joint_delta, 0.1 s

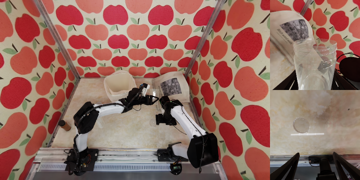R joints 14 71 54 -74 -2 15, 180 -254 109, -2 0 -100, -2 -100 0, 86. L joints -51 114 80 20 18 -41, 328 -189 215, 32 -92 -23, -61 -38 69, 62. Camera -146 -42 877, 64 0 -77, 1 -100 1

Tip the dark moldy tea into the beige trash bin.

R499494504490501494501 L477555367798372700497
